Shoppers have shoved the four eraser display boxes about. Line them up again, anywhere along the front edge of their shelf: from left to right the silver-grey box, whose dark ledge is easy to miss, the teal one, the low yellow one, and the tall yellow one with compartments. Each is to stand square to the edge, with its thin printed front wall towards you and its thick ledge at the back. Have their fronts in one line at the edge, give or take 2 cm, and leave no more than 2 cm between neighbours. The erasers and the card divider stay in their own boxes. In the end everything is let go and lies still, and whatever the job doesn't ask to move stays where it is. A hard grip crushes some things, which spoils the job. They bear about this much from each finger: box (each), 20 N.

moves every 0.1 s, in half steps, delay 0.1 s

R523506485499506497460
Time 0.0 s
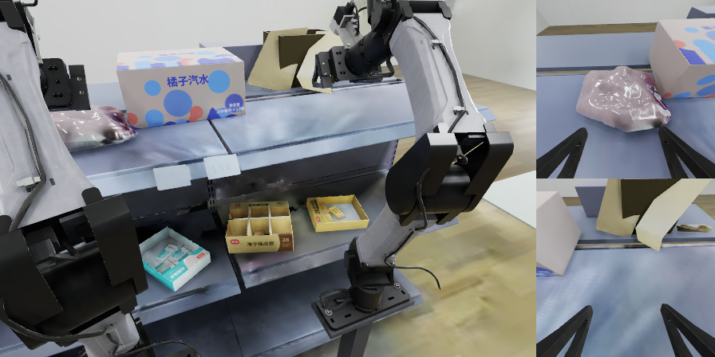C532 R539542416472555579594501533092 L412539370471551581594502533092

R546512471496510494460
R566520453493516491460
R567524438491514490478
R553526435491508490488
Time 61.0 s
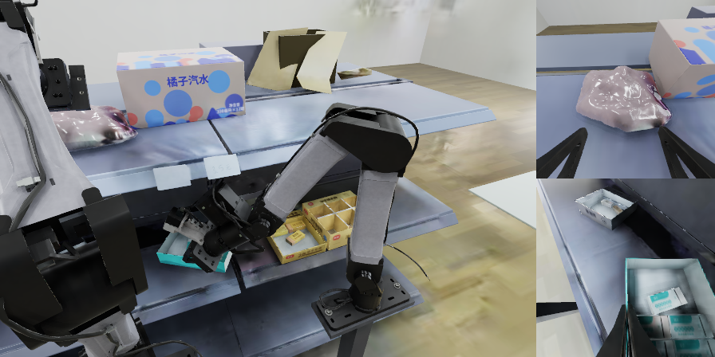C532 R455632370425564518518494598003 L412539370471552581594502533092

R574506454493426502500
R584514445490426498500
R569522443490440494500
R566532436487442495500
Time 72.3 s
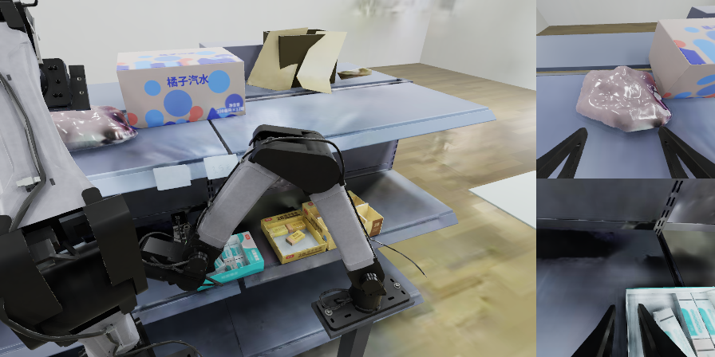C532 R453639380475556579594495533031 L412539370471552581594502533092

hold
hold
hold
R500500500499500497474
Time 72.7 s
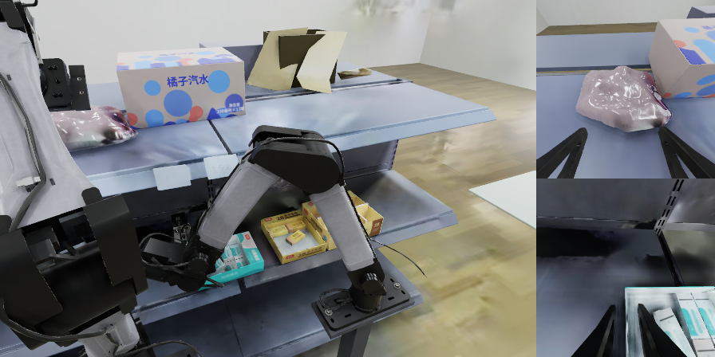C532 R453639380475556579594495533031 L412539370471552581594502533092

R500500500499502497474
R500500500499502497488
hold
hold
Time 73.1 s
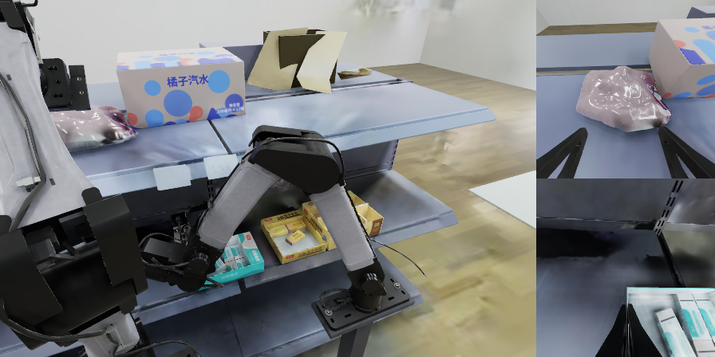C532 R453639380475555580594495533004 L412539370471552581594502533092

hold
R500494500
R501486498
R501480498
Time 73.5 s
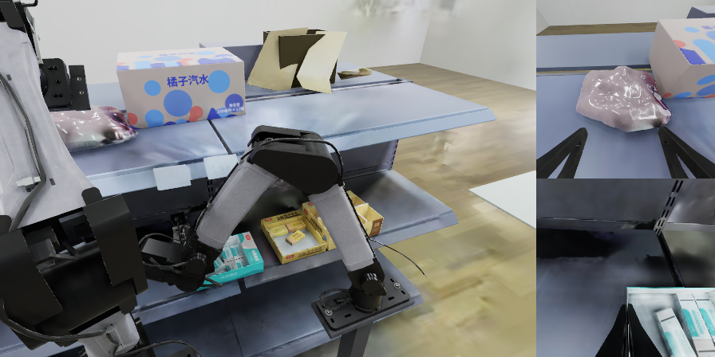C532 R453639380476556580594495532004 L412539370471552581594502533092

R500472500
R500474500
R498474499
R497474501
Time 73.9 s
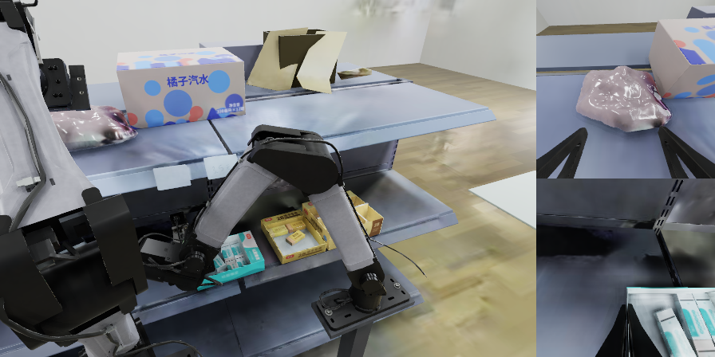C532 R453639380477557579594492532004 L412539370471552581594502533092

R496474500
R496474500
R496474500
R496474500500498506500
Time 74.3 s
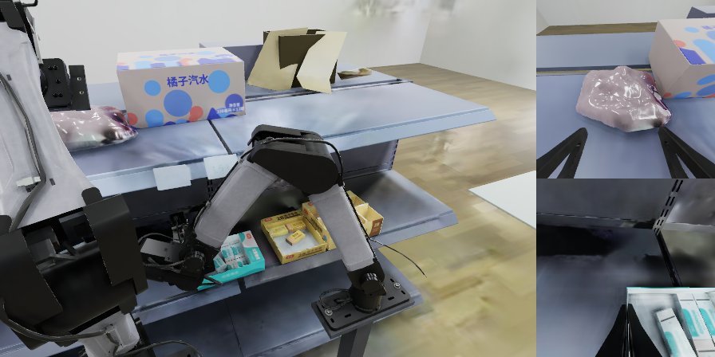C532 R453639380478557579594492533004 L412539370471552581594502533092

R496476500502498507500
R496478500502500507500
R499490502
hold
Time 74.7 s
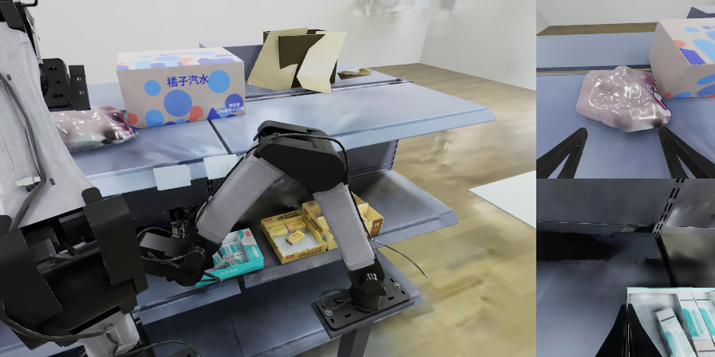C532 R453636380476556579594495533004 L412539370471552581594502533092

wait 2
R501492498503492499500
R501484496501484498500
R500474494500472500500
R493466491499464504500
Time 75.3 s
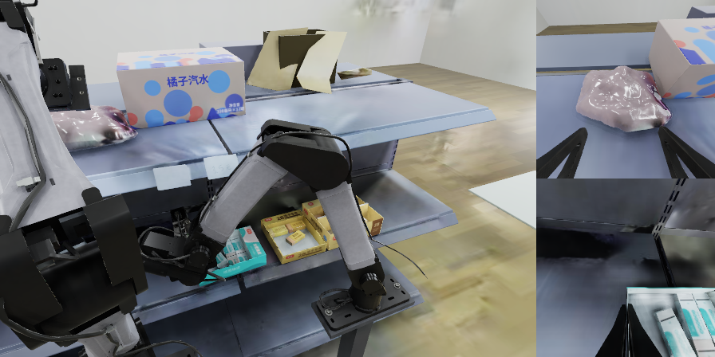C532 R454635380474556579593492536004 L412539370471552581594502533092

R487466489498454506500
R481470488498448506500
R480474490497444507500
R478476491497444507500
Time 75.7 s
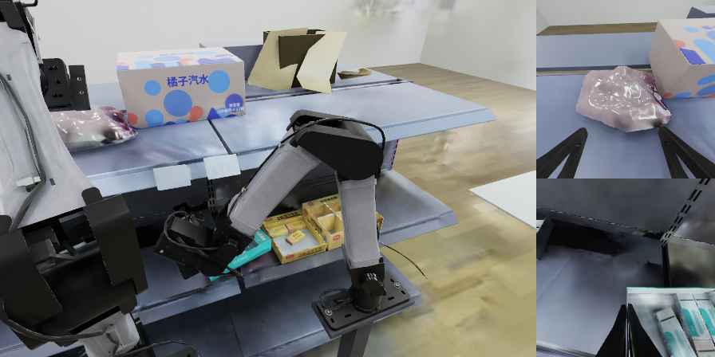C532 R457631377459557571583490555004 L412539370471552581594502533092

R477476489496442509500
R475474486498438512500
R479476483497438514500
R479474481497436514500
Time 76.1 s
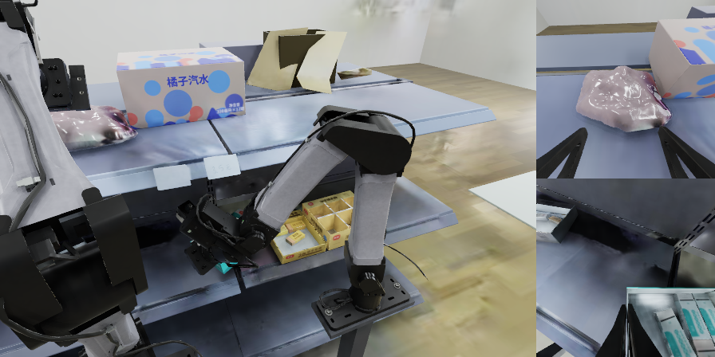C532 R460630377445560558566490574004 L412539370471552581594502533092

R481474478496434516500
R483472476495434517500
R493474474497432518500
R496472471497432518500
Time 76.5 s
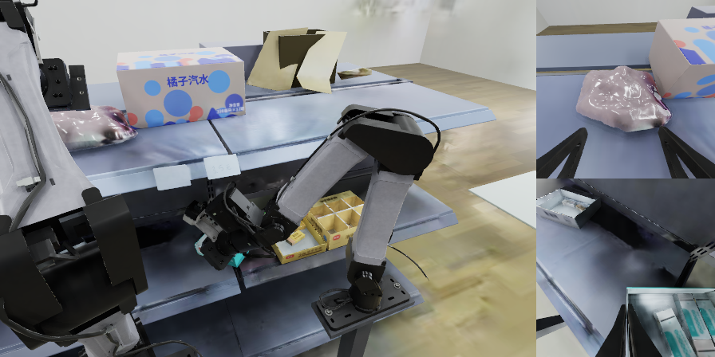C532 R463631376433563540545491589004 L412539370471552581594502533092

R502474468496430520500
R507474466498430521500
R517480462496428520500
R525482458496426520500
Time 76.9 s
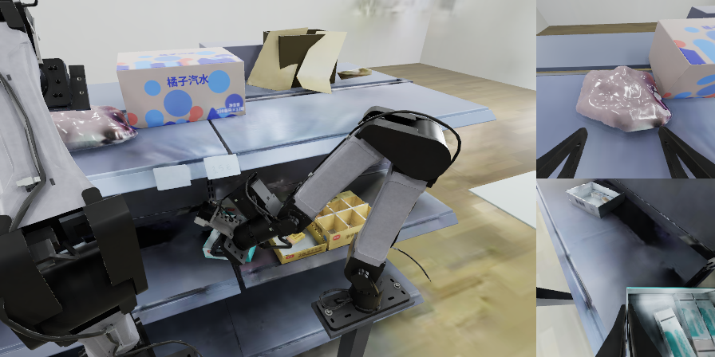C532 R469632376425563520521494598004 L412539370471552581594502533092

R535490454497426518500
R544498448496426516500
R543506444496432516500
R539506444495440517500
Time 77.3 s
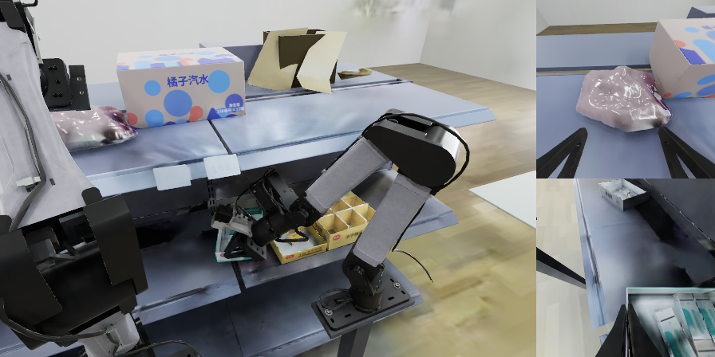C532 R477634374422563500495495600004 L412539370471552581594502533092

R531506448493450517500
R524506454492460516500
R518504460489468513500
R516506465487474512500
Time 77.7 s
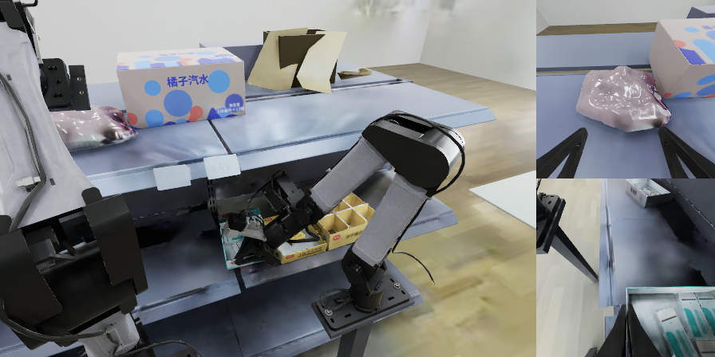C532 R483637371422562487478492597003 L412539370471552581594502533092

R512506470487478512500
R508502475489482513500
R505502476489484513500
R504500480489486513500
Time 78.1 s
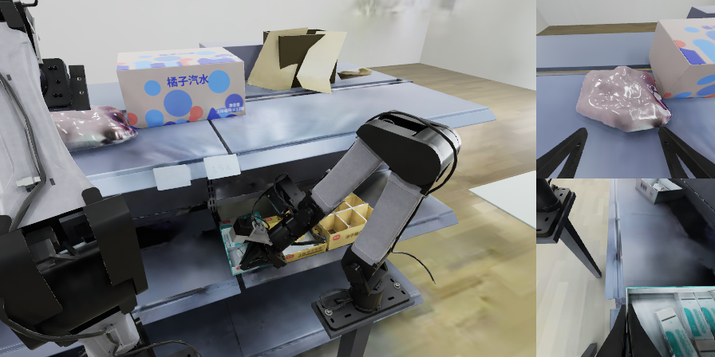C532 R486639370423562482472493596003 L412539370471552581594502533092

R507506483487488512500
R505504483487490510500
R503502482487492510500
R501502481488492508500
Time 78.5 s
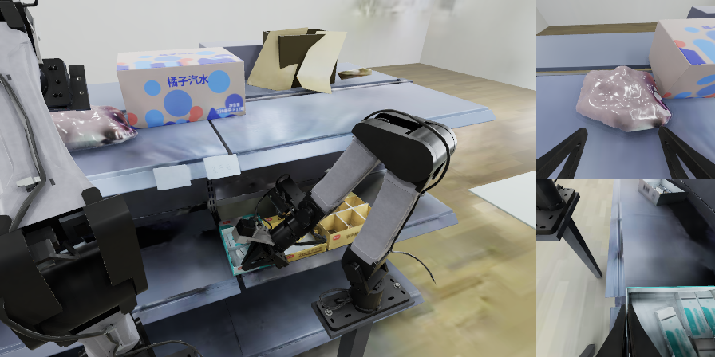C532 R487639370423561480470492595003 L412539370471552581594502533092

R501500481488494508500
R501500481488494508500
R501500481486494508500
R500500483486494508500
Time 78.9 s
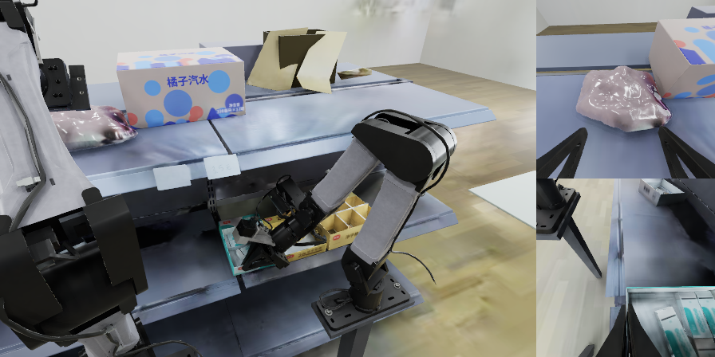C532 R487639370422560480470492595003 L412539370471552581594502533092

R500500483490494505500
R500500483492496503500
R502500484493496502500
R501500487493498502500
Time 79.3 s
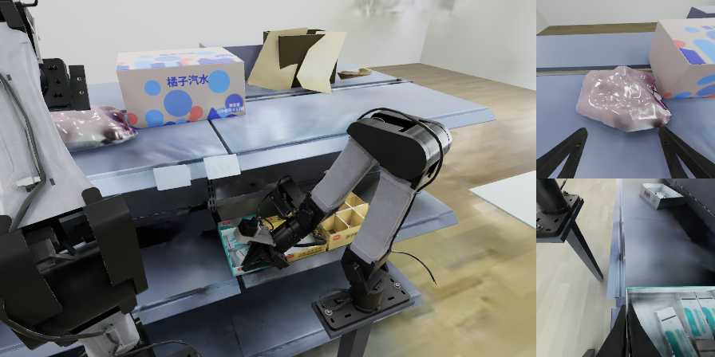C532 R487639369421557478469494595003 L412539370471552581594502533092

R501500492494498500500
R500500494
hold
hold
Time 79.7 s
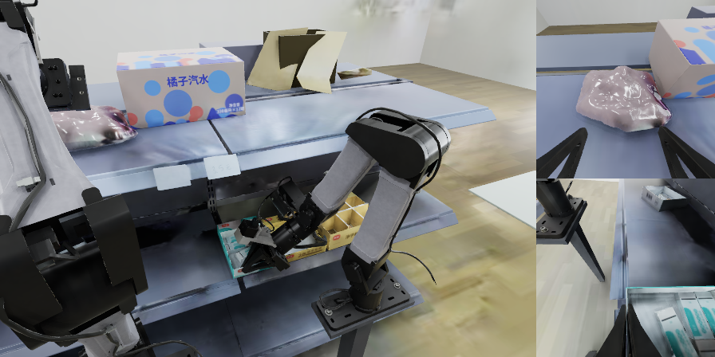C532 R487639368421556476468495595003 L412539370471552581594502533092

hold
R500500500498500499529 L491508473497494501460
R500500500498500499529 L482514446494490500460
R497484501500500500516 L479524423491484501460
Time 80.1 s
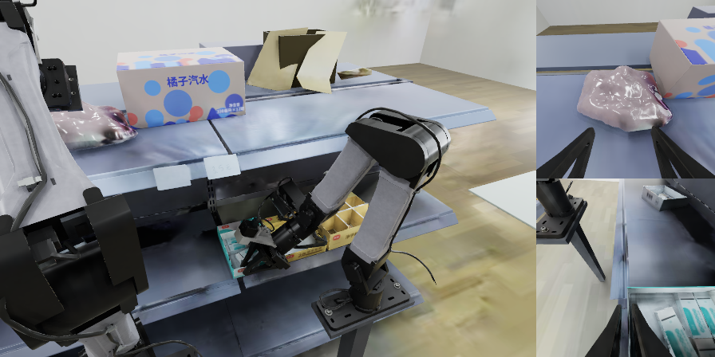C532 R487640368421556476468496595023 L410539368469551580594503535063

R496468505 L489532412487486499479
R493456508 L502538419486492497489
R489442511505500504500 L503542420486492497500
R491438512505500504500 L505548422485490494500
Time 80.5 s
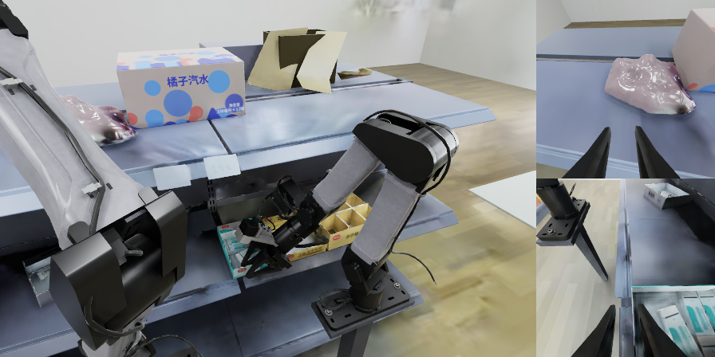C532 R488637367422557474468498595031 L404541354456553573587506548033

R493436506 L507552421485490494500
R497452503 L514540448490498494500
R502458501502504501500 L515542450490498494500
R506462496501506498500 L514546448490494494500
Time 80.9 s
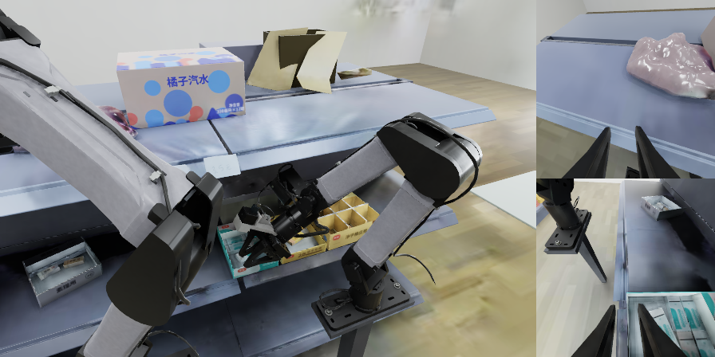C532 R488630367421557475467497594031 L401546341447557563581510558033

R507458498503510499500 L509552433490486494500
R511462498503516499500 L510558435491488495500
R516470498504522495500 L512562442493490495500
R514482501502522494500 L515552467495498496500
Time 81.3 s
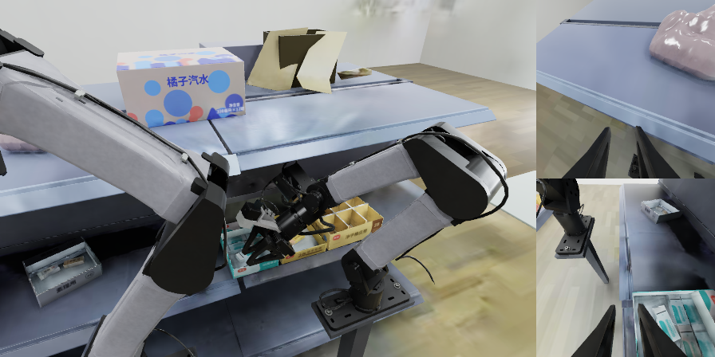C532 R489625365420556477470497595031 L398553328439561551571514569033

R525506497499530491500 L512554479500502496500
R531522497496538488500 L507560481501502498500
R530518499499542487500 L497576480505498498500
R522504511500544489500 L488580487508500501500
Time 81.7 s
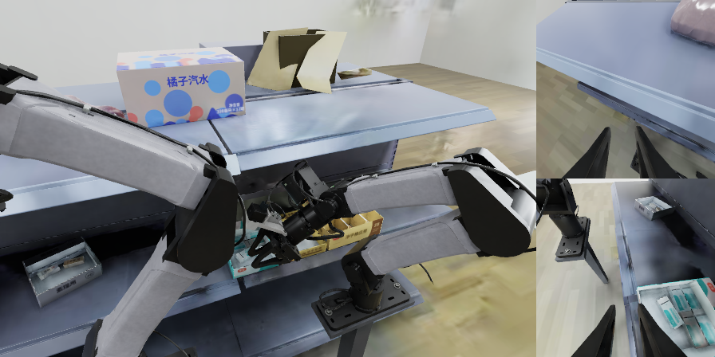C532 R493625362420558485480499598031 L399563321437564544566514573033

R514498518500540489500 L483560495509504505500
R515496523498542489500 L477556499510504508500
R516492525500544489500 L471556502513504511500
R515486527500546489500 L470568501513502510500
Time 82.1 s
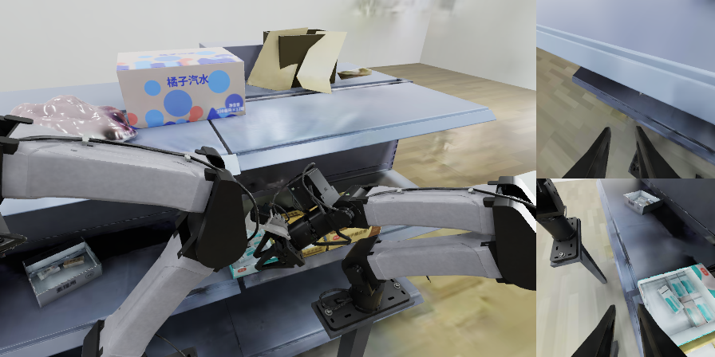C532 R495625360421561495494500600031 L397576318438564545565511575033

R510484530503538493500 L476542501512502509500
R508474535504540495500 L473540504513502511500
R507464537507540498500 L472546506515502510500
R503450536510542502500 L471572508519500507500
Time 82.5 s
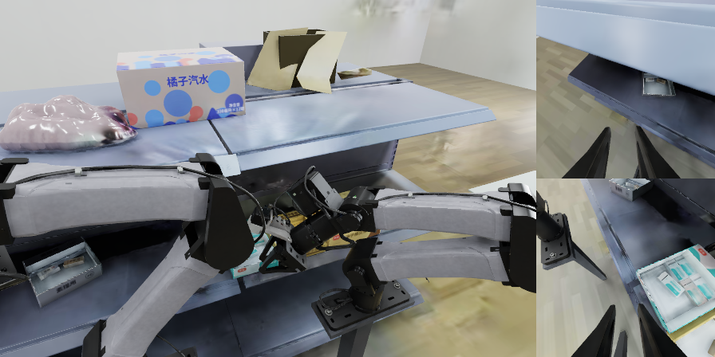C532 R498626360426567503508504600031 L393586318437562547565510575033

R501452537509534504500 L477546508517500507500
R503454537509534505500 L476540512515500510500
R504456538509534504500 L472542517515502512500
R503454536510534506500 L473558520516502508500
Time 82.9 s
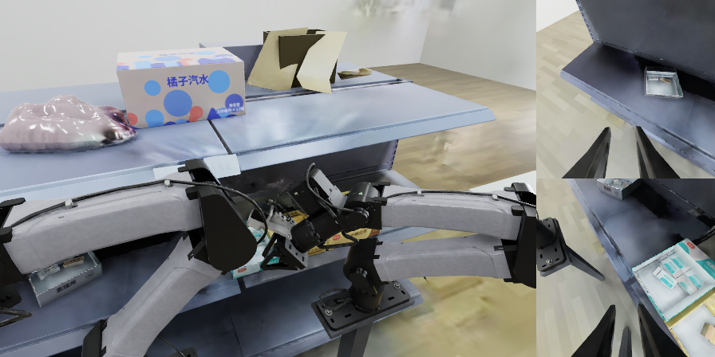C532 R499624360428569510518504598031 L390598317436559549564506577033

R498452532512526509500 L470560527517504507500
R496456533511522511500 L466556532518504509500
R494460532513518511500 L461552545516506508500
R491460529513514511500 L457548554514506508500
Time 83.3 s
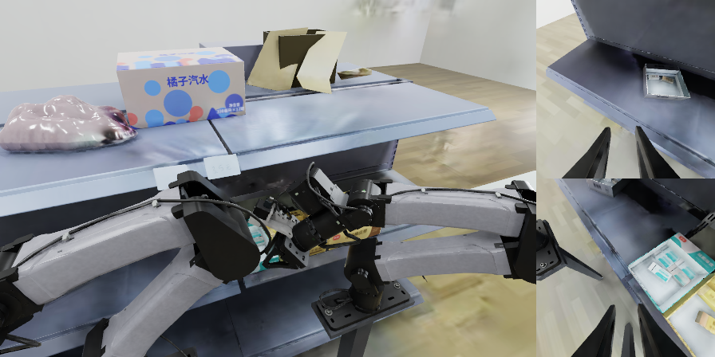C532 R500623361431571515525504597031 L387610322437556554566502575033

R490458526512514513500 L460528542510502508500
R490458526512512513500 L457522543508498507500
R489462522510510513500 L457516550505496508500
R492476516508506507500 L458520563504498506500
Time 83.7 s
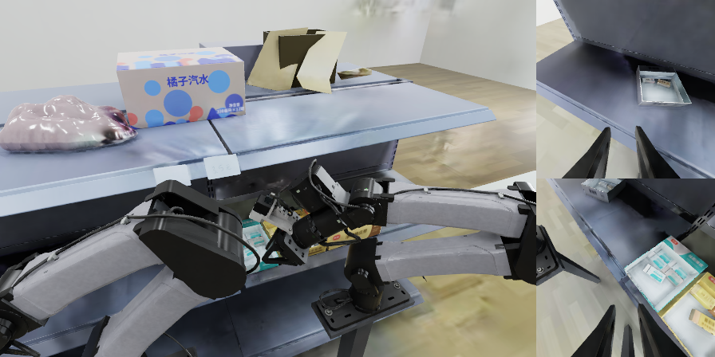C532 R500621363430569519529502596031 L384617331440553560571499571033

R494486510504504506500 L459522566502496507500
R493490506504502506500 L456524562500492506500
R494490504 L459520561499490508500
R493492502 L458514559494488510500
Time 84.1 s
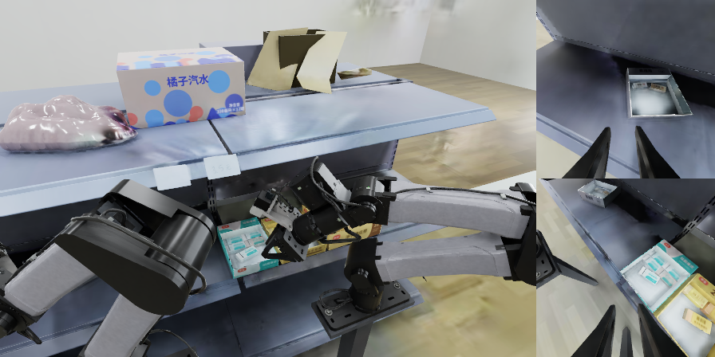C532 R500619364430567523531501595031 L381624344445555564575498566033

R496496500 L457512554489486511500
R496498499 L461508539490486509500
L456496530487484510500
L453484527487486512500
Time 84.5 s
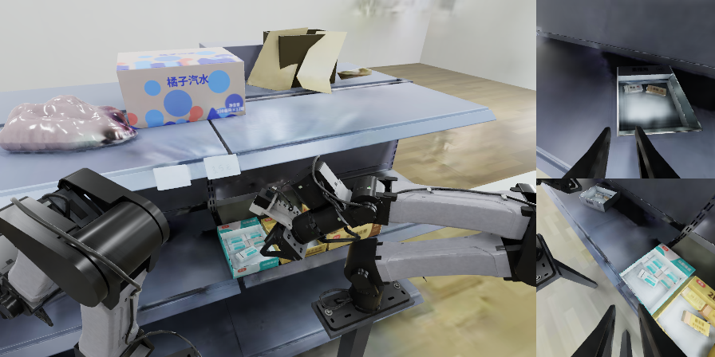C532 R499618365428566523531500595031 L380630354447559560576502565033

L456482524487488510500
L465490519486488508500
R501504498 L472498513485488505500
R501504498 L479502511487490501500
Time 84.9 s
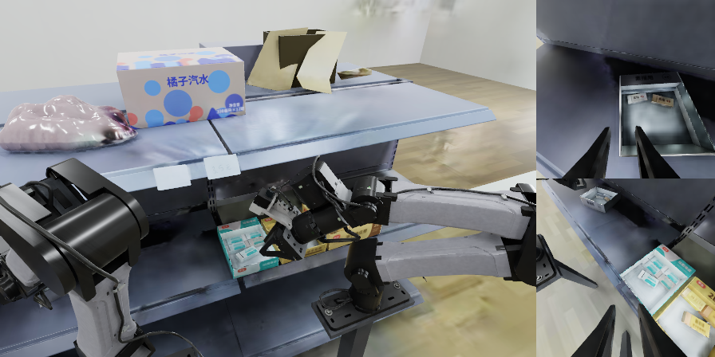C532 R499618365428565523531500595031 L375628358443561555574510566033

R503504499 L482510502487490499500
R502504501 L486516497491492496500
R502504501 L491524495491492495500
R502504501 L493522497493494495500
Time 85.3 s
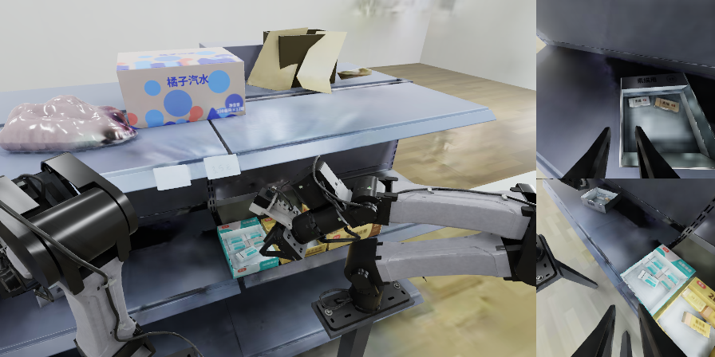C532 R499618365428565523531500595031 L374630360442563551573514567033

R502504501 L492514499495494496500
R502504501 L489506500
R503504499 L489500500
R501504498 L489496500
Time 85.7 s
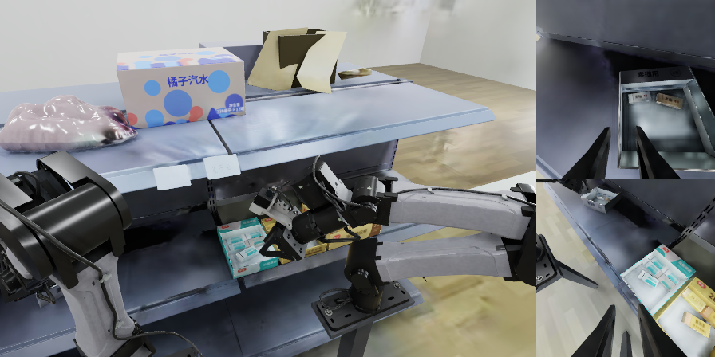C532 R499618365428565523531500595031 L374633359443565550573513567033

R501504498 L489496500
R501504498 L489496500
R503504499 L491498501
R503504499 L496502499
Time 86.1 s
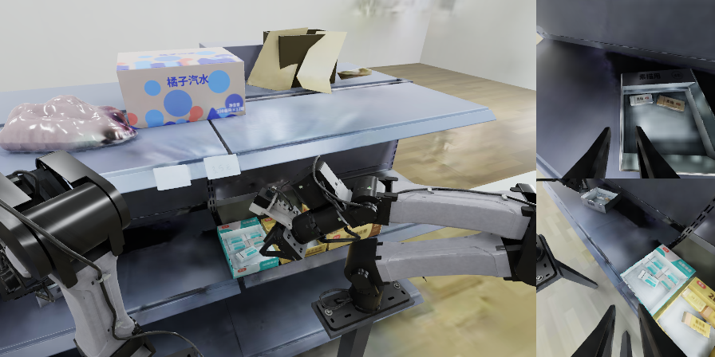C532 R499618365428565523531500595031 L373632359442565549572514568033

R503504499
R501504498
R501504498
R502504501
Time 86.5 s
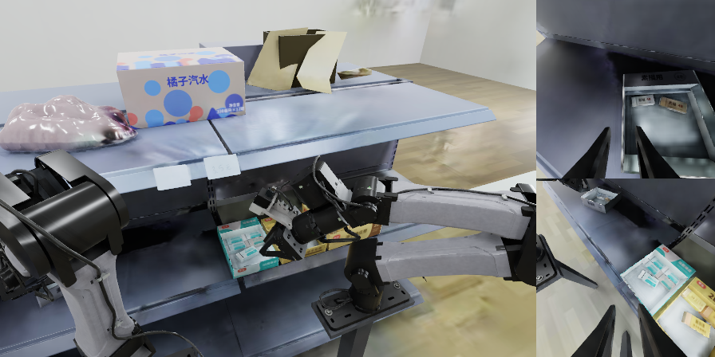C532 R499618365428565523531500595031 L373632359441565548572514569033

R502504501
hold
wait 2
L496506500
L489510500
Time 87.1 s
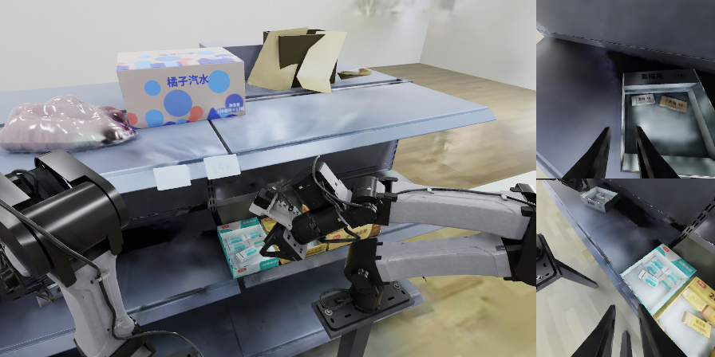C532 R499618364428566523531500595031 L373632359442566548572514568033

L489508500
L488504504501502503500
L485498505
L483498504502502505500
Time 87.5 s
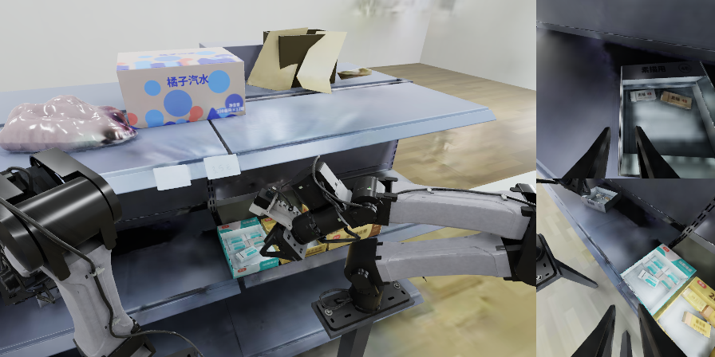C532 R499618364428566523531500595031 L373636359444569546572513568033

L485498505502502505500
L485498505502500505500
L485498505502500505500
L485494505503500508500
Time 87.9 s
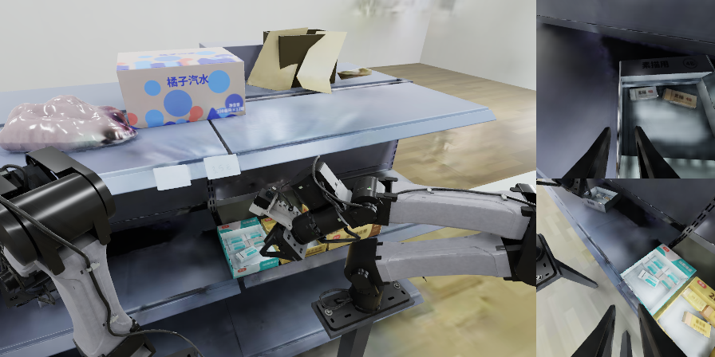C532 R499618364428566523531500595031 L373638359445571545572512568033

L488492504504502506500
L490492503504502506500
L491492501504502506500
L491492501502500505500
L491492501502500505500
L491492501502500505500
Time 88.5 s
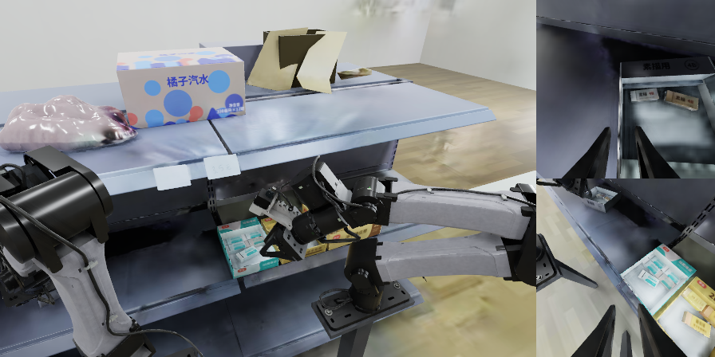C532 R499618364428566523531500595031 L372638359445570545572513568033

L491492501
L496496500
hold
hold
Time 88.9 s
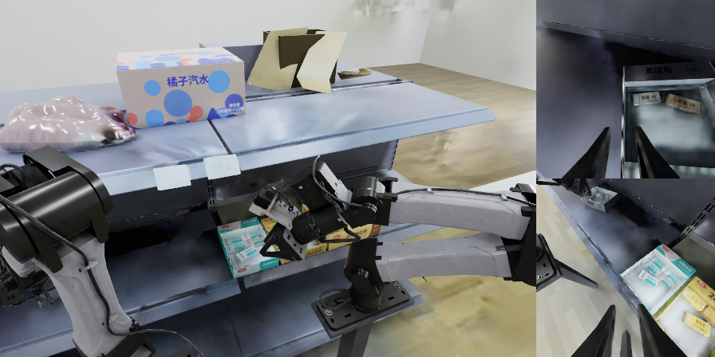C532 R499618365428566523531500595031 L371637359443569546572513569033

hold
hold
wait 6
L503502499500502500472
L503502499500502500472
